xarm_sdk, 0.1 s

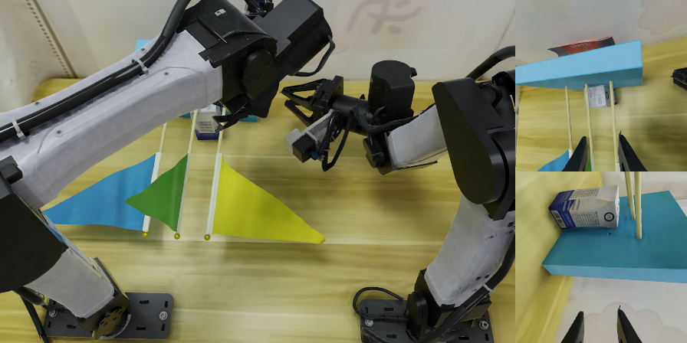R 368 -37 96, 43 88 -22, 17 16 97, 27. L 302 63 217, 57 23 -79, -9 -93 -34, 25. Camera -83 -1 720, 44 3 -90, 3 -100 -2
right.set_servo_cartesian([368.4, -37.0, 95.8, 102.6, -4.6, 152.9])
right.set_gripper_position(246)
left.set_servo_cartesian([301.8, 63.1, 217.0, -156.3, -31.0, -18.3])
left.set_gripper_position(235)

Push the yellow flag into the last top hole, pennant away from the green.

left.set_servo_cartesian([296.8, 65.6, 225.2, -155.8, -32.4, -18.1])
left.set_gripper_position(245)
